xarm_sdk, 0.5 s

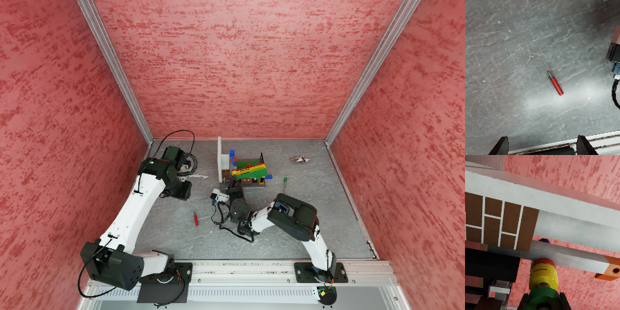R 354 35 143, 100 4 4, -5 26 96, 26. L 237 248 216, 20 -5 -98, -26 -97 -1, 54. Camera -126 56 892, 64 -1 -77, 0 -100 1
right.set_servo_cartesian([354.2, 34.8, 142.8, 87.7, 15.2, 91.5])
right.set_gripper_position(232)
left.set_servo_cartesian([237.4, 248.4, 216.3, -179.6, -11.9, -15.2])
left.set_gripper_position(487)

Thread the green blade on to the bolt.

right.set_servo_cartesian([368.2, 35.3, 143.9, 87.6, 15.1, 91.6])
right.set_gripper_position(0)
left.set_gripper_position(496)
